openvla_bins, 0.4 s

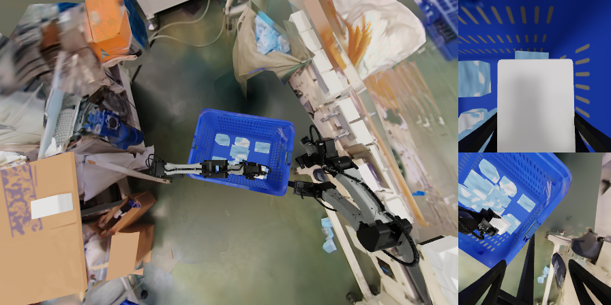R 413 17 814, -6 -12 99, 88 -48 0, 93. L 196 149 1148, 47 21 85, -21 97 -13, 83. Camera 1753, -7 -12 -99

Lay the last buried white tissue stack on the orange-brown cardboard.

128 128 128 128 128 128 255 116 108 44 129 133 120 136
